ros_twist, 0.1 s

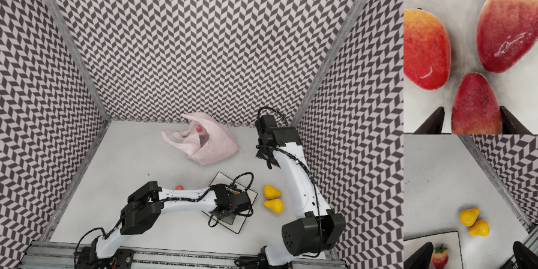R 316 -336 262, 29 -46 -84, -61 -77 21, 92. L 191 -143 42, 30 -12 -95, -41 -91 -2, 61. Camera -116 -48 881, 66 2 -75, 5 -100 2

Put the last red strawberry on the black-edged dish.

right_twist: {linear: {x: 0.000, y: 0.000, z: 0.000}, angular: {x: 0.00, y: 0.00, z: 0.00}}
right_gripper: {position: 0.092}
left_twist: {linear: {x: -0.022, y: 0.019, z: 0.134}, angular: {x: 0.03, y: 0.01, z: 0.00}}
left_gripper: {position: 0.061}
